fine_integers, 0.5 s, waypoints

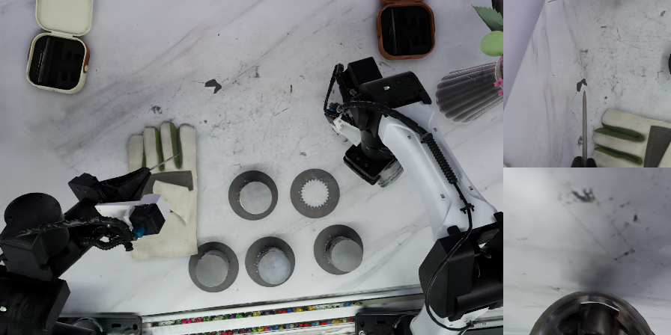R 322 -242 47, -29 -27 -92, 70 -71 -1, 59. L 295 164 193, 61 -57 -54, -78 -33 -53, 2. Camera 274 12 865, 5 -2 -100, -1 -100 2
32154,-24204,4675,27180,11225,-5792,5881,29465,16369,19289,20567,-17980,14822,210

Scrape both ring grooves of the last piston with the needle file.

32204,-24202,2948,27193,11255,-5676,1813,29475,16367,19302,20567,-17980,14822,0
